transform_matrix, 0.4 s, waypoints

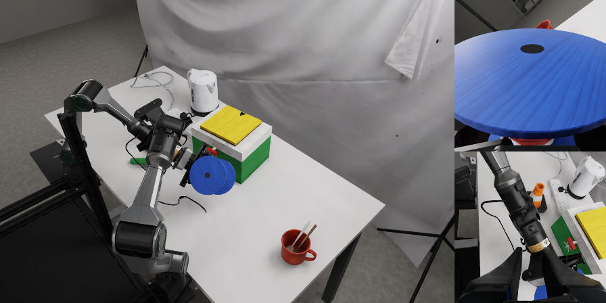R 167 -72 359, 29 66 -69, 96 -20 22, 23. L 287 -138 165, 40 -84 -35, -74 -7 -67, 74. Camera -230 -798 1037, 49 55 -68, 75 -67 0
right matrix: -0.009 0.957 0.291 0.167 0.721 -0.195 0.664 -0.072 0.692 0.216 -0.688 0.359; gripper: 0.023
left matrix: -0.545 -0.735 0.404 0.287 -0.531 -0.071 -0.845 -0.138 0.649 -0.674 -0.352 0.165; gripper: 0.074

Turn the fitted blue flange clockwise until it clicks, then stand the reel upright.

right gripper: 0.024
left matrix: -0.125 -0.840 0.527 0.348 -0.434 -0.431 -0.791 -0.210 0.892 -0.328 -0.311 0.126; gripper: 0.062
